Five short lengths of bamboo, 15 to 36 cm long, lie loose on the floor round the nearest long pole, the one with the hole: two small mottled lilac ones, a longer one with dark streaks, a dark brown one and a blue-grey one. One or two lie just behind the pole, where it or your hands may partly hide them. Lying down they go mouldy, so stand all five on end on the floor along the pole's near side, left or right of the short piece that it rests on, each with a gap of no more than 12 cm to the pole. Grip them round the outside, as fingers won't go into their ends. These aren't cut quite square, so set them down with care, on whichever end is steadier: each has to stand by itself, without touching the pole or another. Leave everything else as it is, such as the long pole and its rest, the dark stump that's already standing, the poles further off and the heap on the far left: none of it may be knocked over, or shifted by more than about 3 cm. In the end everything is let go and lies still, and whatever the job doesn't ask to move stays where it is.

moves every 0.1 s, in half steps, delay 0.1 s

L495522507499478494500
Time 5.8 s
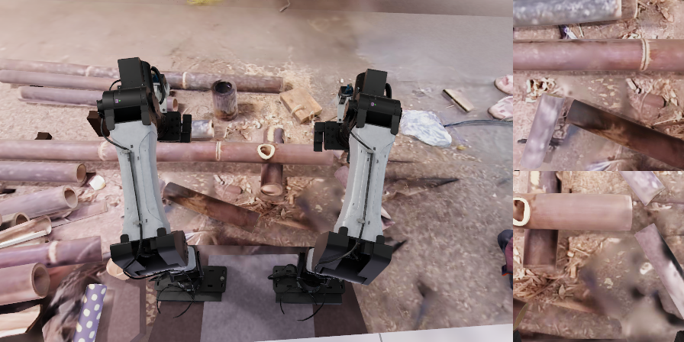C558 R554651365495587549600505502095 L445647364495587550600503506095

L490546512498454488500
L492582518496426480500
L490598522497406476500
L496612519499400478500
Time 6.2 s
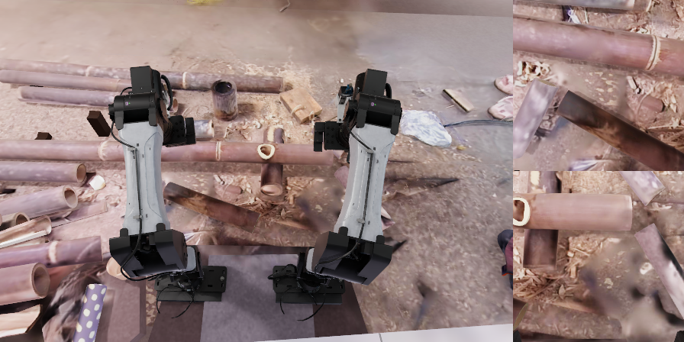C558 R554651365495587549600505502095 L445655364492589544598499520095

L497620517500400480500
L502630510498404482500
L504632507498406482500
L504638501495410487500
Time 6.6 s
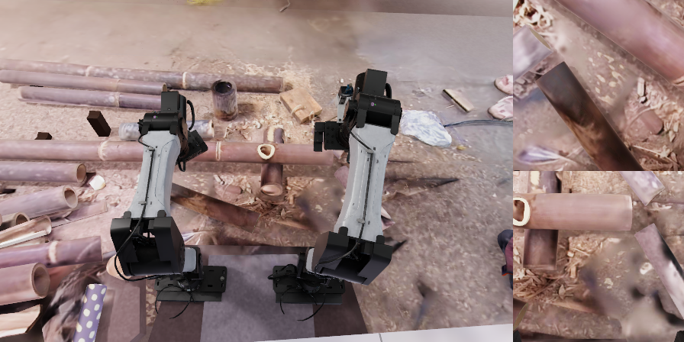C558 R554651365495587549600505502095 L449680364485595529576493564095

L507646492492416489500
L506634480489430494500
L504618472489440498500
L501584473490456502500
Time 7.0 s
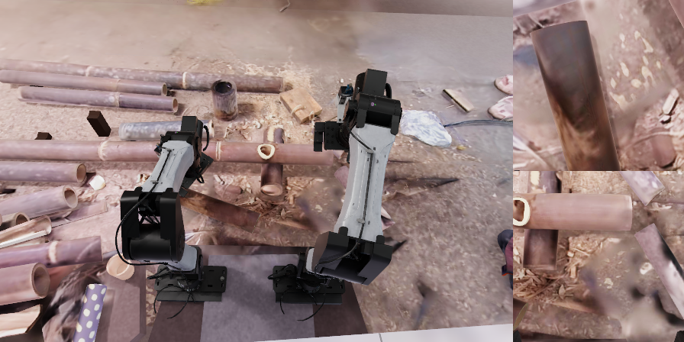C558 R554651365495587549600505502095 L453703361483598513548497588095

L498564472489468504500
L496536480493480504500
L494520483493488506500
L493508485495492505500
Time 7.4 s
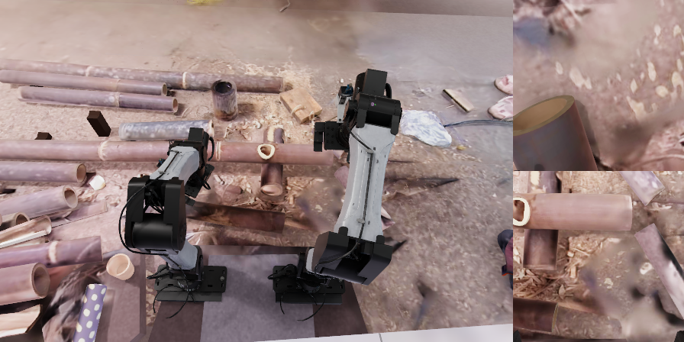C558 R554651365495587549600505502095 L454712359482598508535499594095

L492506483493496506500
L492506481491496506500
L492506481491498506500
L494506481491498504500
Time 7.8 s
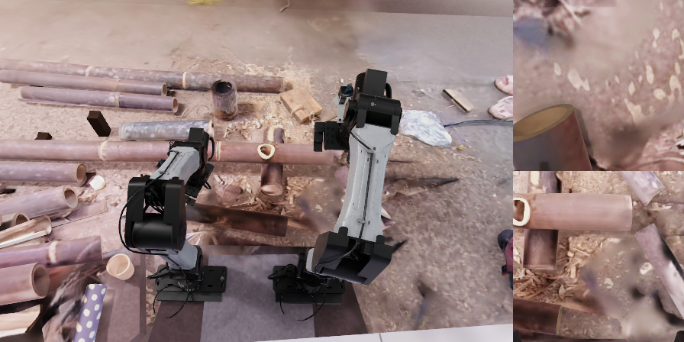C558 R554651365495587549600505502095 L454713360482598509533498594095

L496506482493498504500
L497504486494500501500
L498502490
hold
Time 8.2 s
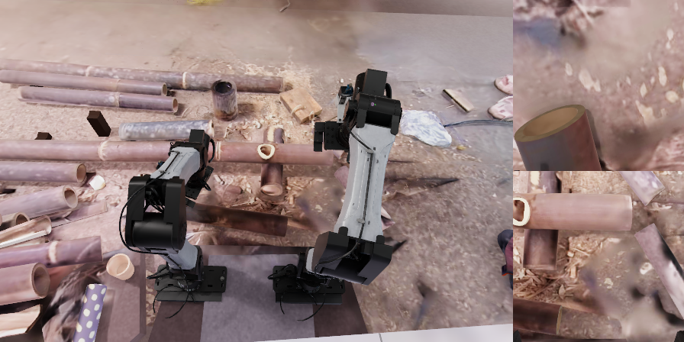C558 R554651365495587549600505502095 L453713358480598505532501595095

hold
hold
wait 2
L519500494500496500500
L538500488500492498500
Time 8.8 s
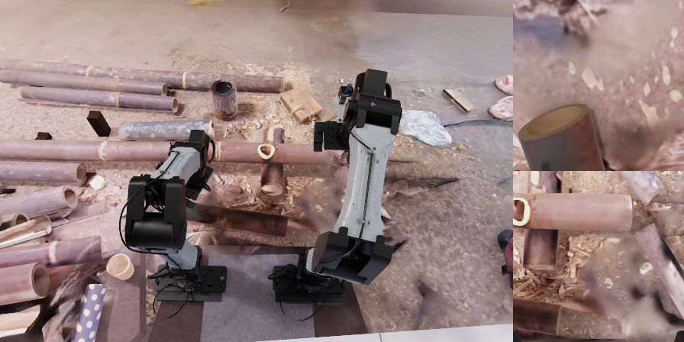C558 R554651365495587549600505502095 L453713357480598505532502595095

L564500472500484498500
L575500460500476498500
L580498444500468498500
L579494436502462500500
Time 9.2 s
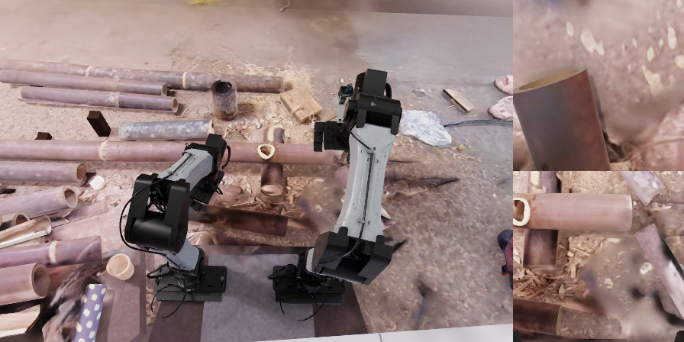C558 R554651365495587549600505502095 L462714354480598503531504595095

L556516445504462499500
L536538456504466501500
L509564476502472500500
L500576498506480499500
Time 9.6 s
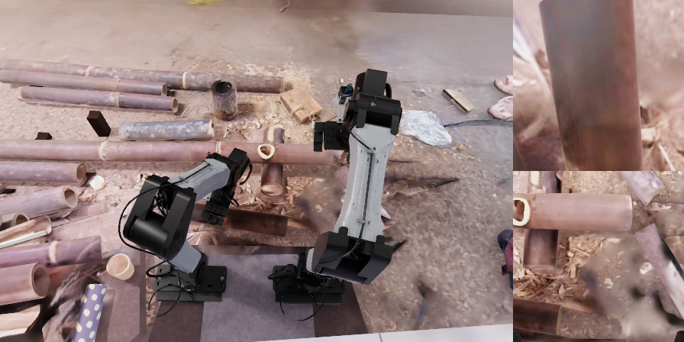C558 R554651365495587549600505502095 L473718344478598499519506598095

L499574515508488498500
L502564520509492496500
L505544525511494496500
L503532524511496496500
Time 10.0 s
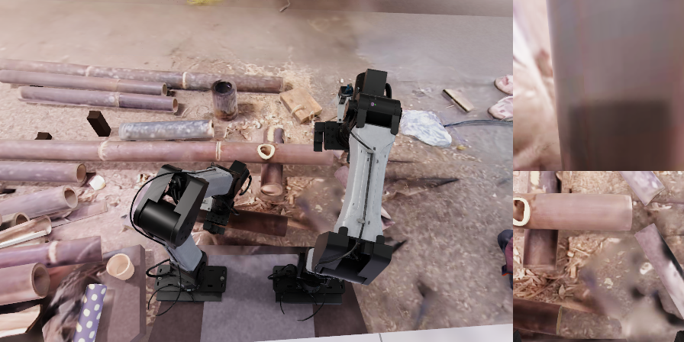C558 R554651365495587549600505502095 L472730342477597496515508599095

L504516520509496496500
L501508514507496496500
L500502510506496499500
L499502506
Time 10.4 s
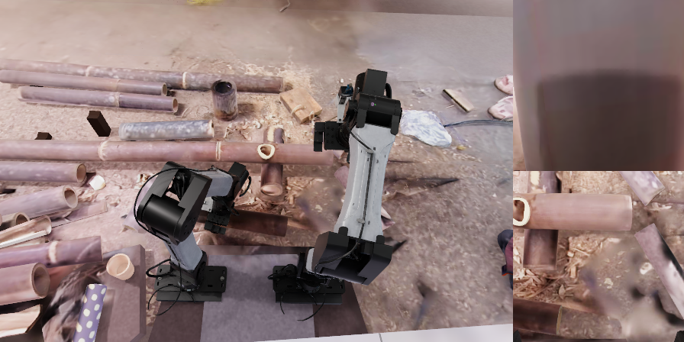C558 R554651365495587549600505502095 L473733344479598499514504599095

L499502504502496500460
L499500504502496500460
L498500502502498500460
L498500500500498500460
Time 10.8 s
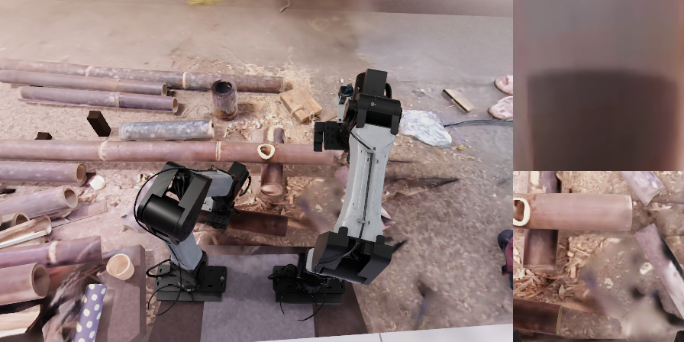C558 R554651365495587549600505502095 L473733345479598500514503599066

L498502500500498500460
L498500500500498500460
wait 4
L493472495496502503490
L488444490493508506490
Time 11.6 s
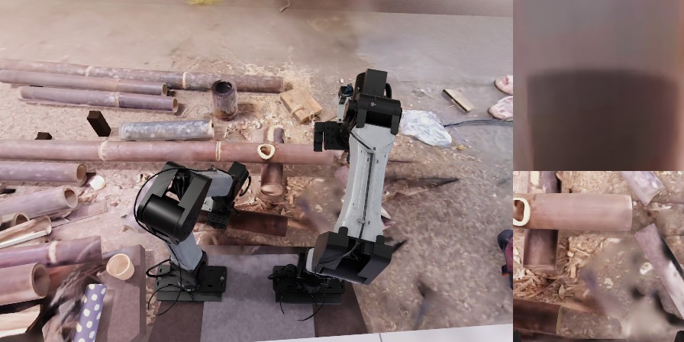C558 R554651365495587549600505502095 L473733345479598500513503599066

L474400530507524505490
L471362578525540503490
L444356614542544505490
L420368623548544512490
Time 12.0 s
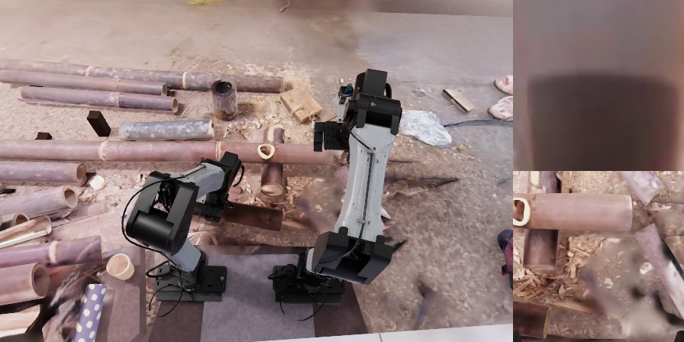C558 R554651365495587549600505502095 L467721350478597506517498598066

L394386610546540523490
L388388609547540531490
L389374611553540538490
L388354620560538541490
